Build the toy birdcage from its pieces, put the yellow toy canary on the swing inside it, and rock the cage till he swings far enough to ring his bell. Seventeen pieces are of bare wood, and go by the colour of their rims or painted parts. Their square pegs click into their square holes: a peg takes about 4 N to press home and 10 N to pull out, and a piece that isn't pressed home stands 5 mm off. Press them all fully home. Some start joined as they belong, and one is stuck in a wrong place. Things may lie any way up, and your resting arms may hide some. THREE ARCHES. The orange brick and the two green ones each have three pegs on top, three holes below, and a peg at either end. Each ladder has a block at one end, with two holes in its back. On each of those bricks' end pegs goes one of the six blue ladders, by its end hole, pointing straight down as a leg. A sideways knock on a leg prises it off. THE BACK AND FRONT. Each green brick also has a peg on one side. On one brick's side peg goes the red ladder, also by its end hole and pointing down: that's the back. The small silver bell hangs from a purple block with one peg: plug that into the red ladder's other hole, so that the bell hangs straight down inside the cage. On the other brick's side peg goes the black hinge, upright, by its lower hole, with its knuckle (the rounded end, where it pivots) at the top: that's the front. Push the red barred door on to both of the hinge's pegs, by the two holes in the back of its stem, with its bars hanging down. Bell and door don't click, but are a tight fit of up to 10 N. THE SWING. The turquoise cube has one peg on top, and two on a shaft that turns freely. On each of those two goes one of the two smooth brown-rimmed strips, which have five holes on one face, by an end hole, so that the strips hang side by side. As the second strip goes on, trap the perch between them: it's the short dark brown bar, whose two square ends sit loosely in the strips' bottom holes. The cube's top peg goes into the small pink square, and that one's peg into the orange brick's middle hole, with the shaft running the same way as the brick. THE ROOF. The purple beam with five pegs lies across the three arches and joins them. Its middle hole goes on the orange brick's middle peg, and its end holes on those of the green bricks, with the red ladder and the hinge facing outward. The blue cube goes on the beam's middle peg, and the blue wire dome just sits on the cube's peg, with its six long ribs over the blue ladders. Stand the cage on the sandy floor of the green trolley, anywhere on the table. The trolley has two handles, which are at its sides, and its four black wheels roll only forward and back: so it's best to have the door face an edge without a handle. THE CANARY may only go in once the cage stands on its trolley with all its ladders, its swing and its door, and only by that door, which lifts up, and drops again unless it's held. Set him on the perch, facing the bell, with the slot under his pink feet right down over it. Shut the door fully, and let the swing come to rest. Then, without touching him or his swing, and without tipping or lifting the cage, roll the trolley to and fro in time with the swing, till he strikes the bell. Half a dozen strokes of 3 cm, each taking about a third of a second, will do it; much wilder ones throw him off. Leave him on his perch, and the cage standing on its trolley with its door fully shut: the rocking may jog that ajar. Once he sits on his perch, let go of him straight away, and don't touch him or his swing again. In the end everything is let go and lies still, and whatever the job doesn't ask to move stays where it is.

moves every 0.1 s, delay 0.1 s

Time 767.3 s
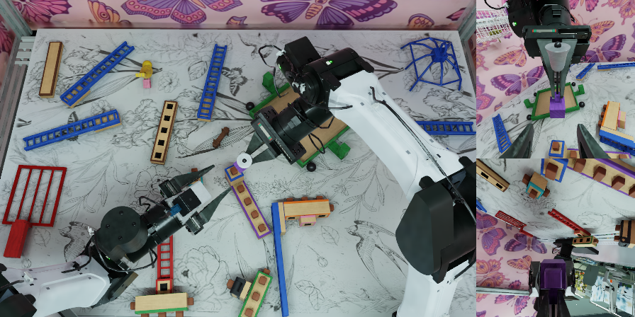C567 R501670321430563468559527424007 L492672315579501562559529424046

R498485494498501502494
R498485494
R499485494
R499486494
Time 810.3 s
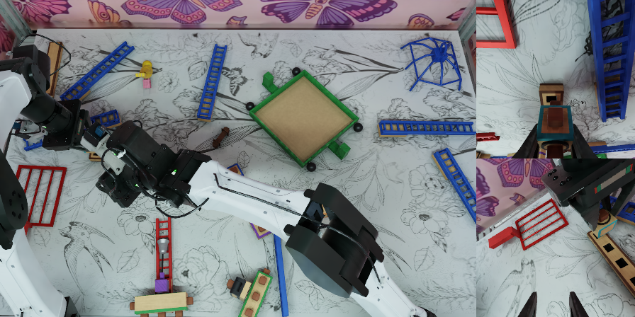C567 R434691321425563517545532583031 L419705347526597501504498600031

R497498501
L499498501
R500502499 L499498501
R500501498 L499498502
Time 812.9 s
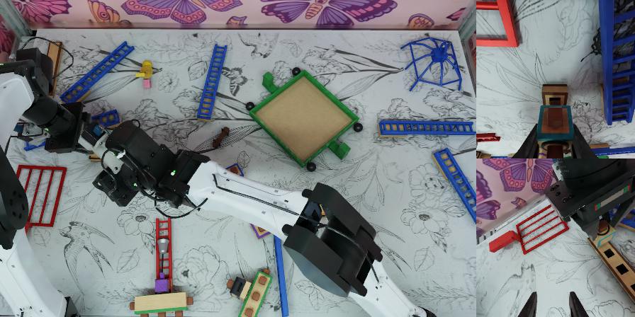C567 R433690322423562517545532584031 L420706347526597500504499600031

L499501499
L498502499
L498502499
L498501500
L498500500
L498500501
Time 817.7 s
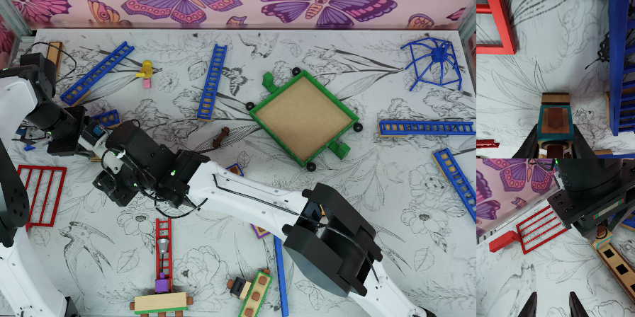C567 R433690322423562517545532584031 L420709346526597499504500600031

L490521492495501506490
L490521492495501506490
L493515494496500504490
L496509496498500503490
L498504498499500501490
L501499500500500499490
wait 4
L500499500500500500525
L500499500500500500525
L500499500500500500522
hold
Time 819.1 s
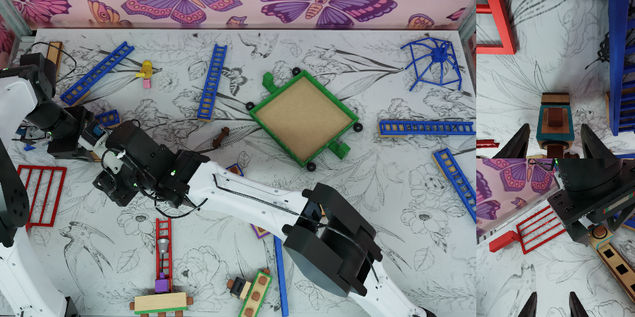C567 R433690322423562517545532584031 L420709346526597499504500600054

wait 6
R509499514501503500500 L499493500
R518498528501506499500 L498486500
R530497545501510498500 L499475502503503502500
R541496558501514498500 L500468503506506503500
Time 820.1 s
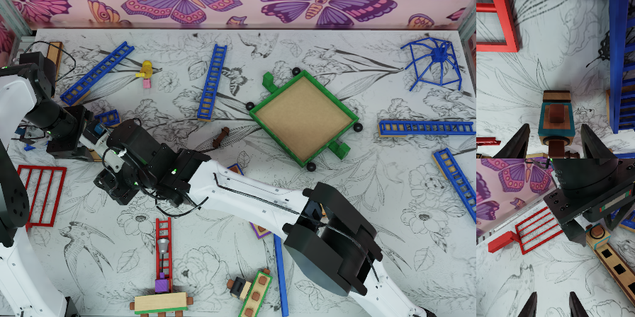C567 R434690324424562519546532583031 L420708346526597498504500600054

R549495563501515497500 L509464505513514508500
R552494560500515497500 L516460507519521512500
R553493554500514497500 L524460511525528515500
R554491550501514497500 L529464513528533517500
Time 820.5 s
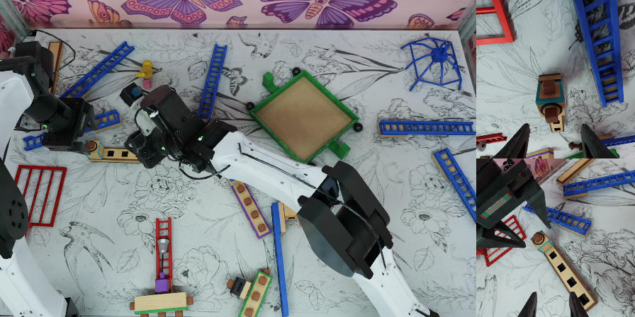C567 R448691345429563530559531574031 L422699347521598506517491598054

R555489549501514497500 L528473521531534517488
R556487548501514498500 L526479528534534516488
R557486548502513499500 L527483536537533515493
R557485548502513500500 L529483541539533513500
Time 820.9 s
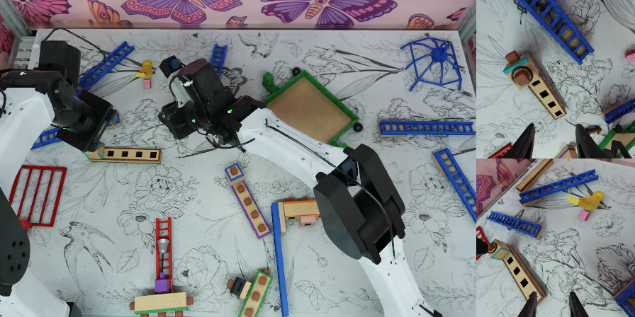C567 R464693361435565539570531564031 L433693348514596524551472582043

R555486546502512501500 L532481545541533513500
R552488544502511502500 L534478547544533512500
R543489538503509503500 L536474545546533512500
R533491533503507504500 L537470542548532511500
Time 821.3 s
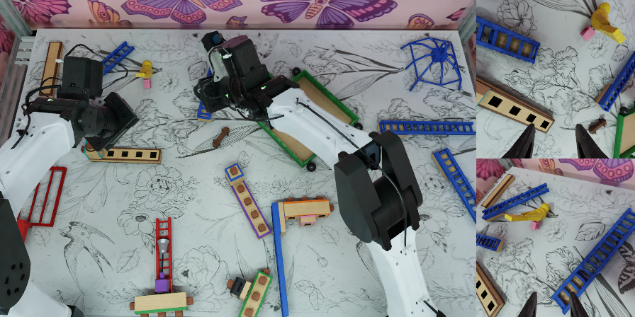C567 R482693377442565549579531553031 L442695355518587545576458550043

R517491520503504504500 L540466537549532511500
R505492510502501503500 L543462532551532511500
R498495503 L548463522551532512500
R497497501 L551464513552532513500
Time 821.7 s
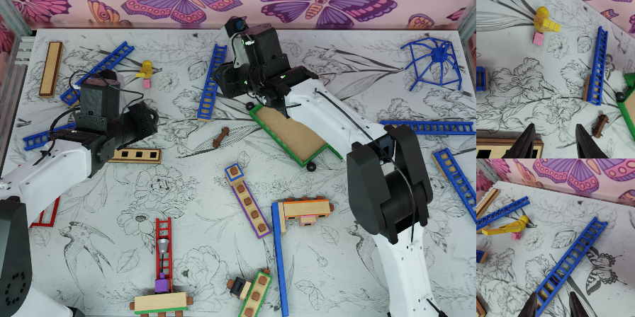C567 R490691384444563553582531549031 L452697359527571565590457509043

R498499500 L553474500549530514500
L553484490547528514500
L547499482538524513500
L540509477531520513500
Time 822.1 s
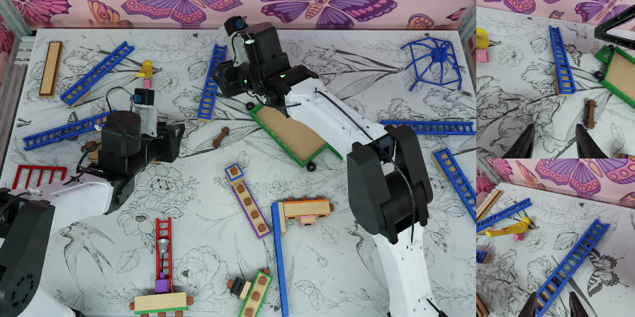C567 R489691384443562553581532549031 L467701354542553574591473468043

L532508474528516511500
L529506473526514510500
L525500491522510506500
L524492511520506502500
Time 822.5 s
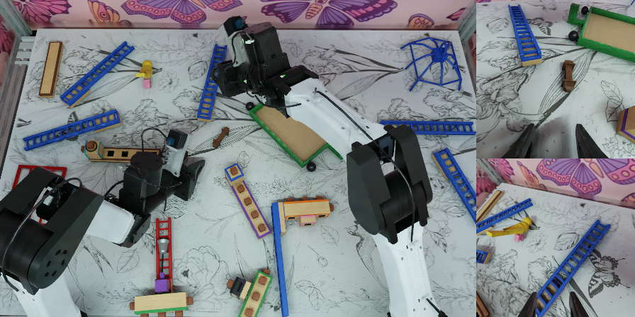C567 R489691384442562553581532550031 L477714342550550571585491448043

L517482519517502498500
L511482514513501498500
L507482506510501497500
L506482505509501497500
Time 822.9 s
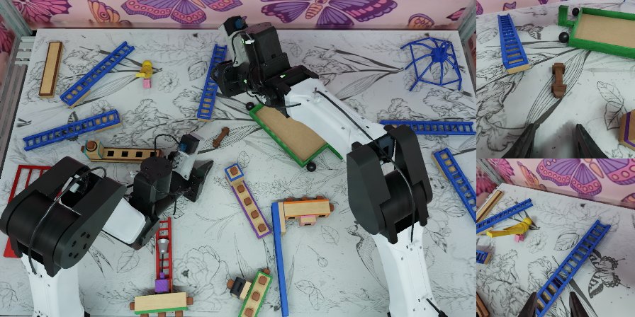C567 R489691384442562553581532550031 L480716344551545573583497444043

L506483505508501497500
L505483504508501497500
L505485504507500497500
L504487503506500497500
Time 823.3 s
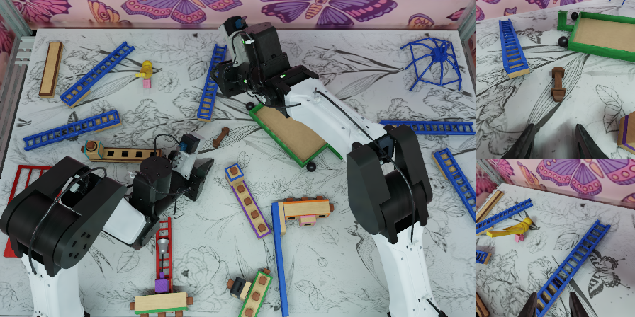C567 R489691384442562553581532550031 L481714345552543574583498444043

L503490502504500498500
L500495502
L499498500
L499500500
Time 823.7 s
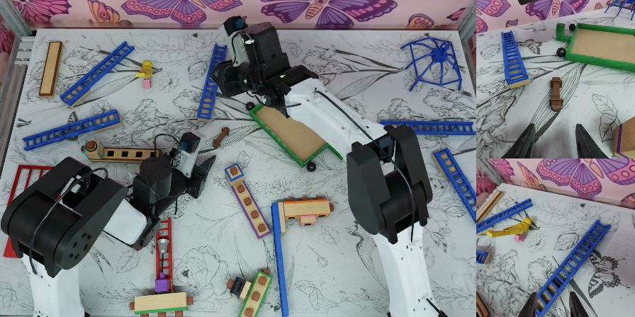C567 R489691384442562553581532550031 L482711345553538576582499443043

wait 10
L505505506
L508508511
L511509516
L511509516
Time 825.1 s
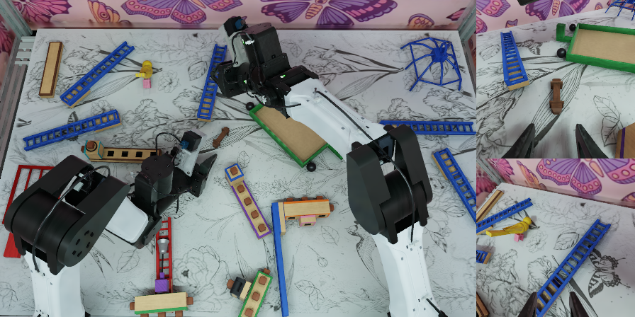C567 R489691384442562553581532550031 L483712347553538576582499443043

L510506513
L508505509
L507505508
L507505508
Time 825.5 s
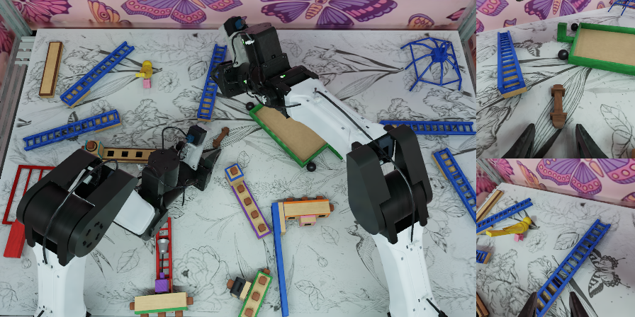C567 R489691384442562553581532550031 L485714351552538576583499444043

L508505508
L508505509
L508505508
L507504505
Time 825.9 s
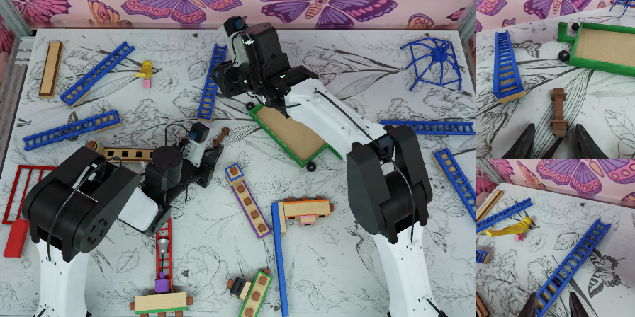C567 R489691384442562553581532550031 L486715353552538576583499444043

L505503503
L504502502
L504502502
L504502502
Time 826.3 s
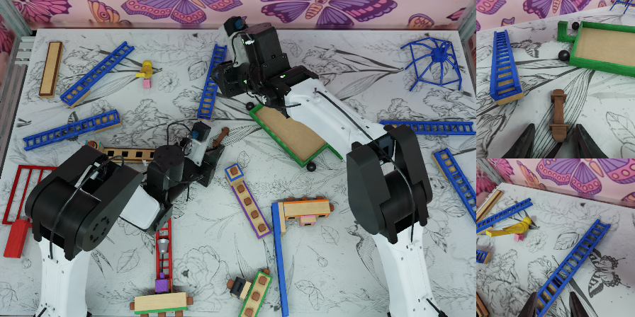C567 R489691384442562553581532550031 L487715353552538576583499444043

L504502502
L503501502
L502501501
hold
hold
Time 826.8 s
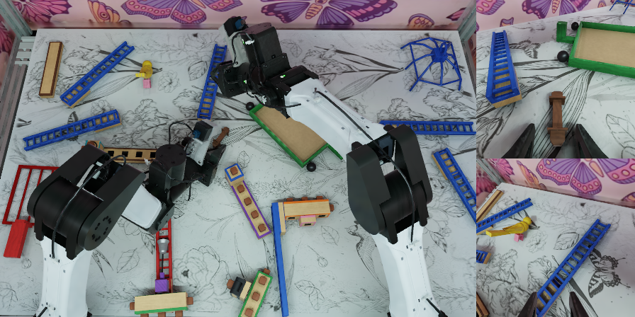C567 R489691384442562553581532550031 L487716354552538576582499443043

hold
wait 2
L500500500500500500460
L500500500500500500460
L500500500500500500479
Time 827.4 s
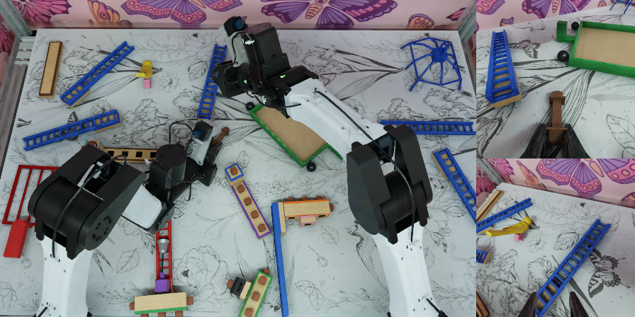C567 R489691384442562553581532550031 L487716354552538576582499443020

L500500500500500500483
L500500500500500500483
L500500500500500500483
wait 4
R514494500500502498500 L500496500
R528489500499504497500 L500492500
R545480498499506495500 L500482500
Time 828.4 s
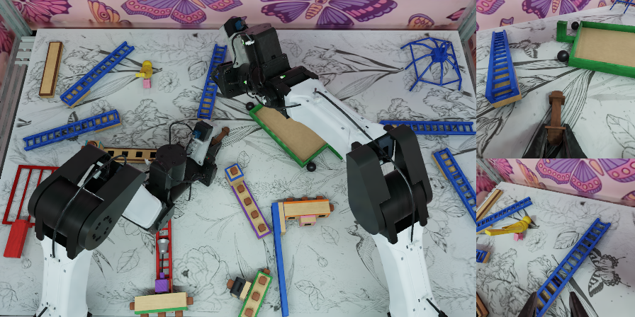C567 R490693383443563552581532549031 L487716354552538576582499443018

R558465498500508494500 L500472500
R558454498503507494500 L497466504498500506490
R550453496504505495500 L494463509498500511490
R530468494503502496500 L491469510497501516490
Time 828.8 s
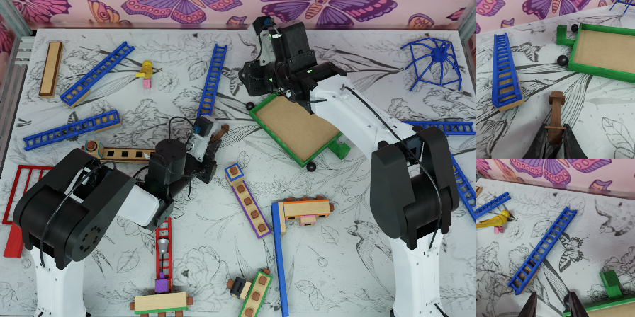C567 R507689383451568555587530540031 L487711354551541575582500443018

R515483493502500496500 L487477508495501518490
R504491493501498497500 L484487502493502519490
R501491494501498498500 L481490499493501518490
R500487496502498498500 L480487497494501517490
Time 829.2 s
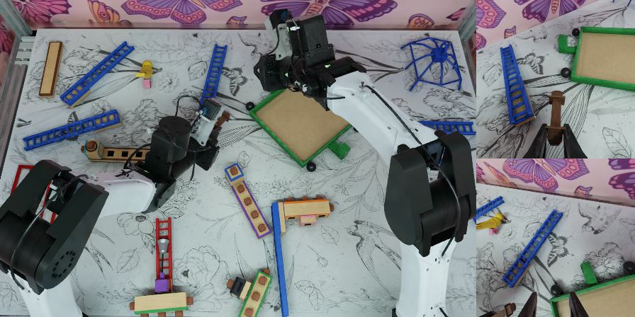C567 R512686382454569556588528538031 L487703357547551572580510441018

R500486497503498499500 L480483497495502515490
R499486497503499499500 L480477496496502515490
R499486498503499500500 L478474495496502515490
R499490499 L476471491495503517490
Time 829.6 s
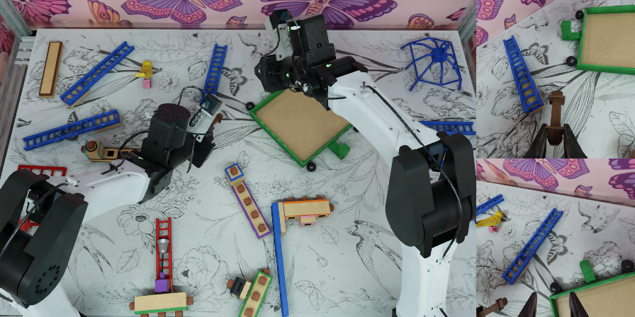C567 R513684382455569556588526539031 L483700356540562568577517439018

R499497499 L474470488494504518490
R499502500 L469470483491506522490
R499503500 L465472479489507525490
R499503500 L459476473485510530490
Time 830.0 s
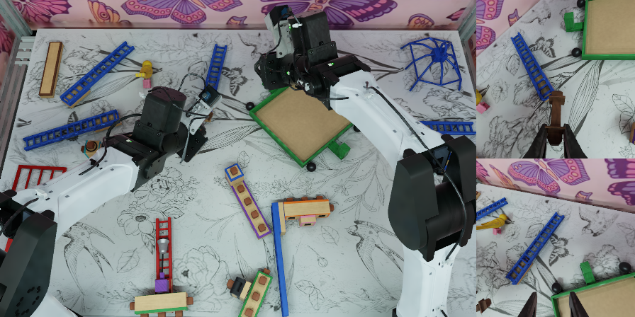C567 R513682381454568557588526540031 L478692354532571562571526434018

R500503501 L455480467482512534490
R500502501 L454489466477515537490
R500502501 L453495466474517539490
R500502501 L457509472471519539490
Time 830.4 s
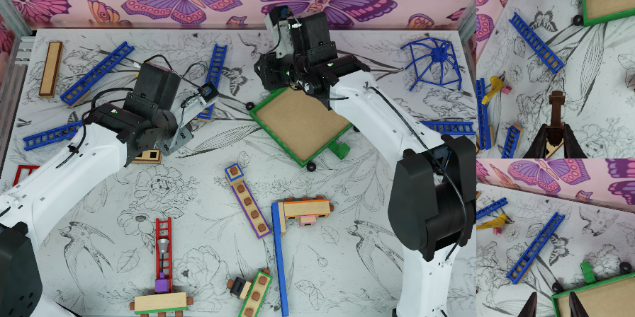C567 R512682381454568557588526540031 L469684350515585550553536423018

R500502501 L458525475468521540490
R500502501 L459534477465523540490
R500502501 L460532479465524538490
R500502501 L463525481466524534490
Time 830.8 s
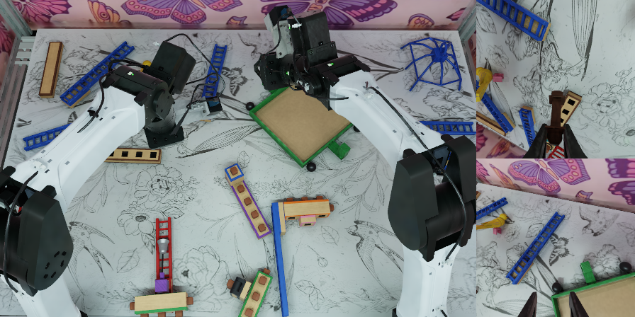C567 R512682381454568557588526540031 L461690348489596526524528407018

R500502501 L464521482466524532490
L471520482474518523490
R500502500 L476521482482511515490
L482511482488506508490
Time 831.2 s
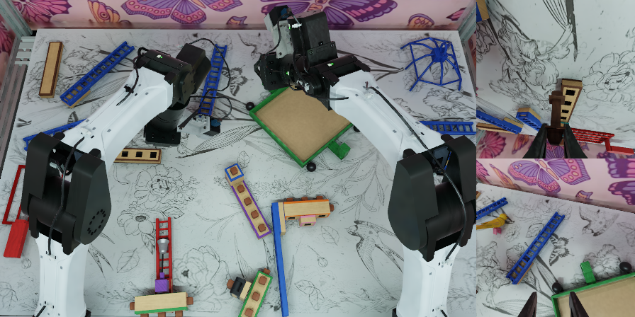C567 R512682381454568557588526540031 L455700348467594508500508400018

L486504485492503505490
L489501488494502504490
L489501488494501503490
L489501489494501503490
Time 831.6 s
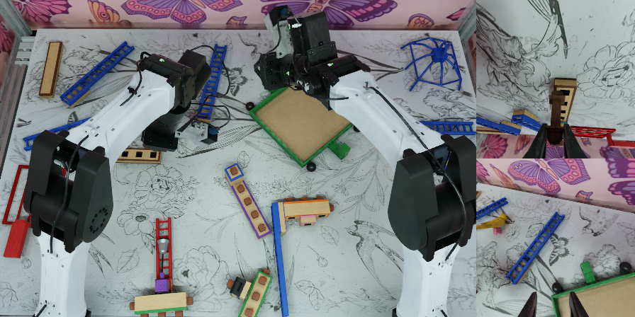C567 R512682381454568557588526540031 L454702347464593506496504400018

L490500489495501503490
L491499490495500502490
L492498492496500502490
L495497495
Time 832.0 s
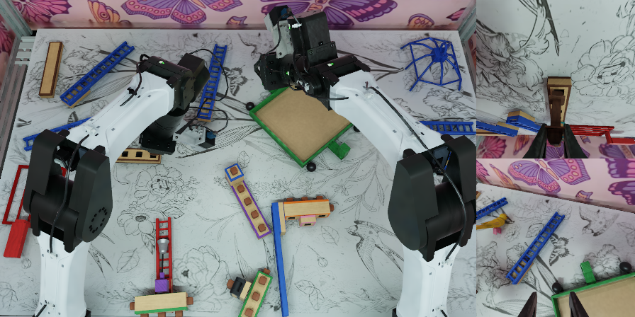C567 R512682381454568557588526540031 L452702345462593502495501400018

L498497498
L500497499
L501497500
L501498501
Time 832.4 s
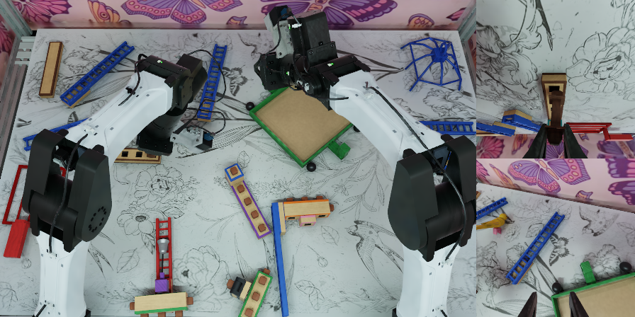C567 R512682381454568557588526540031 L451702344461592500495499400018

L501498501
L501498501
L501498501
L501498501
L501498501
L501498501
L501498501
L500500502503499498490
L499501503504499497490
L499501503503499497490
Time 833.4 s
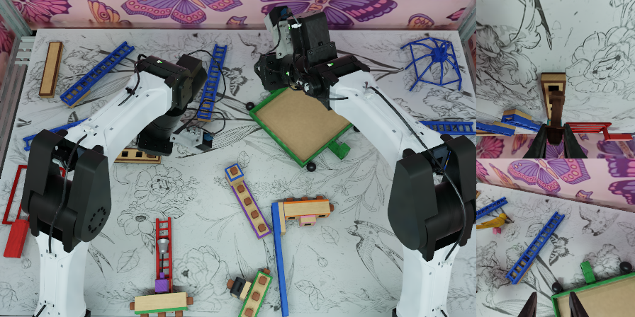C567 R512682381454568557588526540031 L451702344461592501495499400018

L500501505503499497490
L501502505502499497490
L501503503
L502502502
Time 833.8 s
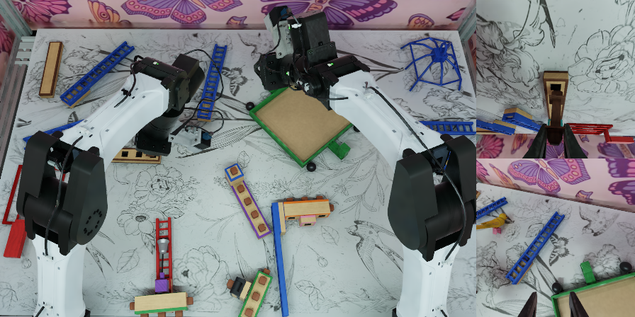C567 R512682381454568557588526540031 L450702344462593503496501400018

L501502501
L501501501
hold
hold
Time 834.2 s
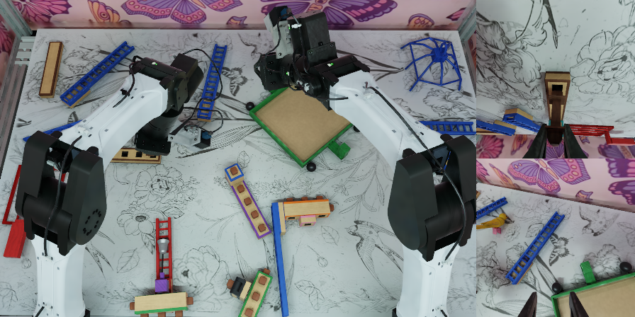C567 R512682381454568557588526540031 L450702345463593503496502400018

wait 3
L501502500
L503503499
L502503499
L502503499
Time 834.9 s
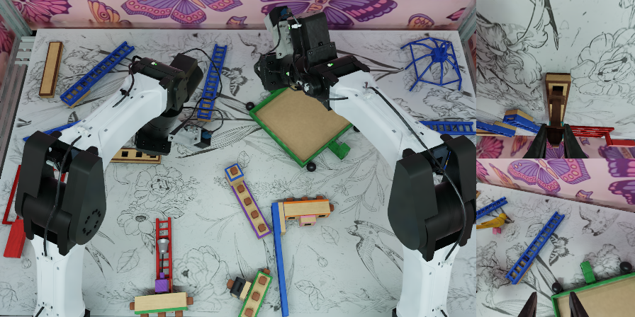C567 R512682381454568557588526540031 L451703345464593503497502400018

L502502500
L502501500
L502501500
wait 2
L501503500500500499490
L502504500
L501504500
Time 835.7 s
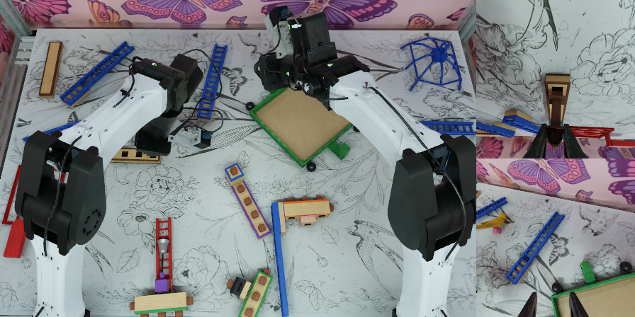C567 R512682381454568557588526540031 L451703345464593503497502400018

L501503499
L500503499
L500502499
L500502499
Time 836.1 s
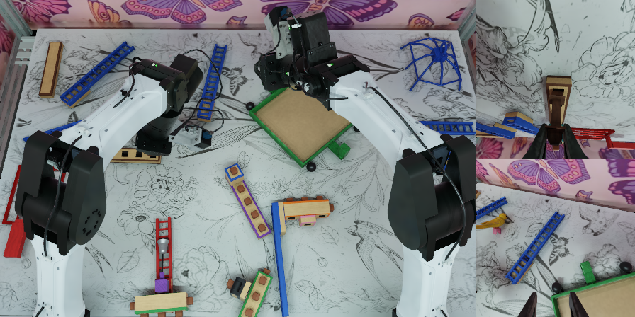C567 R512682381454568557588526540031 L451703345465594504497503400018

L500502499
L500502499
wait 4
L500502500
L500504500501500501490
L500505500
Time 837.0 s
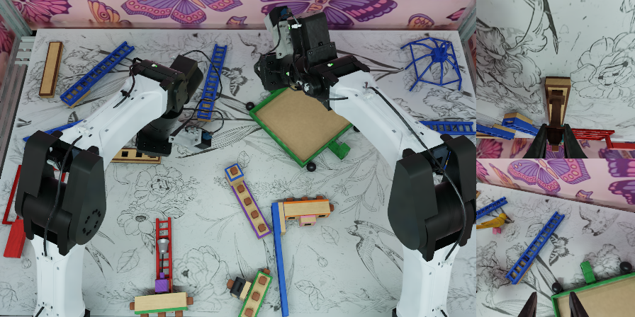C567 R512682381454568557588526540031 L451704345465594503497502400018

L500505500
L501503500
hold
hold
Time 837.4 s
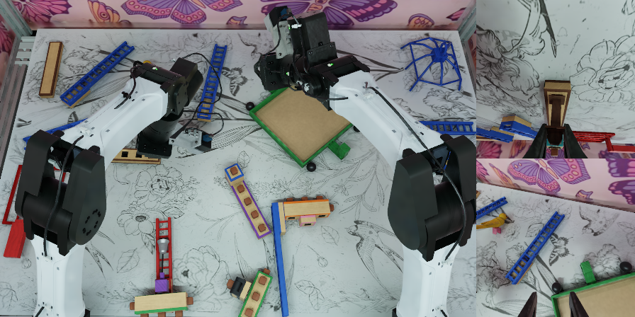C567 R512682381454568557588526540031 L451705344465594503497502400018

hold
hold
L501500500501500501525
L501500500501500501525
L500500500500500500521
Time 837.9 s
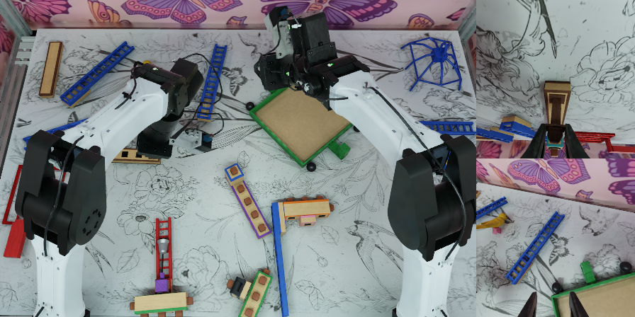C567 R512682381454568557588526540031 L451706344465594504497503400031

L499499501
L498499501
L498499501
L498499501
L499499501
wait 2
L502492500
L505485500
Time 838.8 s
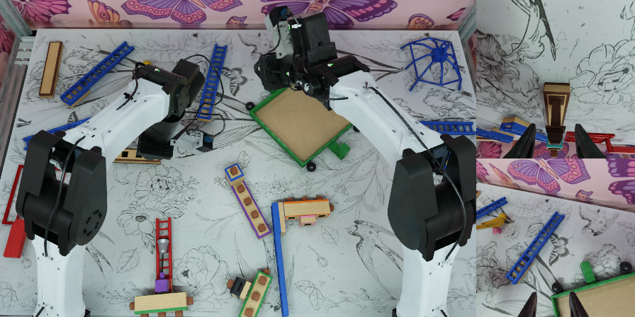C567 R512682381454568557588526540031 L452706344465594504496503400041

L503476507504496497500
L499471512507491494500
L492471518511484490513
L486471524514479486513
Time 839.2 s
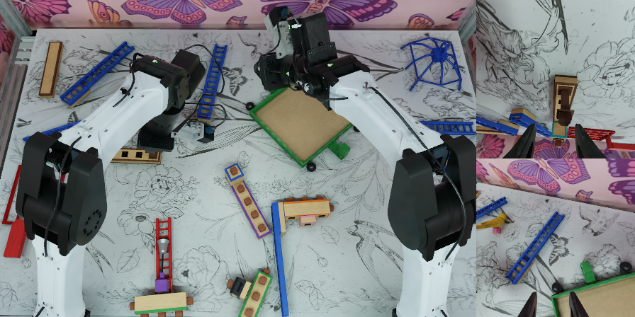C567 R512682381454568557588526540031 L452700347467594507500507400044

L475477532517472483507
L470484540519467480500
L466493545520464478500
L464497548520463477500
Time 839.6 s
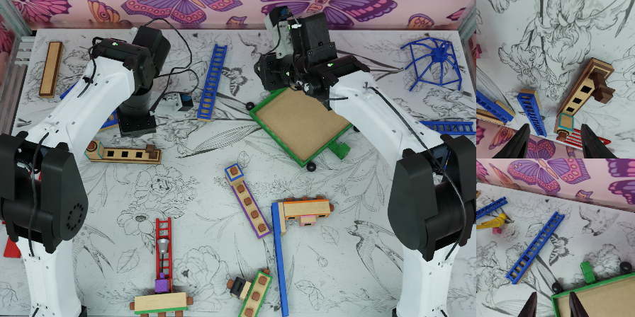C567 R512682381454568557588526540031 L442696356476597511530518406054

L461501548520463477500
L459503549520463478500
L456508546519464478500
L454513545518465478500
